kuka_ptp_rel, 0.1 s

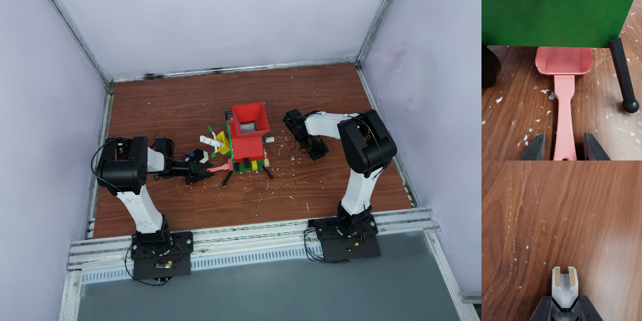R joints 22 105 58 -50 32 97, 285 -286 17, 9 -54 -84, -96 -26 7, 20. L joints -4 106 33 -1 63 71, 254 139 12, 8 -90 -43, -100 -9 0, 31. Camera -199 45 936, 46 -2 -89, -9 -100 -2

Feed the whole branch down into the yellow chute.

R: GRIP(17.8)
L: PTP_REL {A1 -0.02, A2 0.05, A3 -0.04, A4 0.27, A5 0.00, A6 -0.10}
L: GRIP(29.5)
